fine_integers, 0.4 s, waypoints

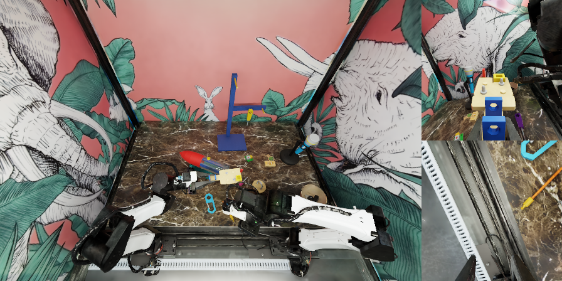R 53 -70 149, -7 29 -95, 90 -39 -19, 36. L 197 51 265, 6 -98 17, -95 -10 -28, 20. Camera -106 52 886, 62 0 -78, 0 -100 0
5254,-6999,14900,-23955,-15410,-1441,3585,19706,5129,26534,9933,-12577,15573,1977

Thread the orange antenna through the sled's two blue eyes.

5985,-7198,12309,-27859,-12165,-4385,3600,19706,5140,26525,9932,-12582,15567,0
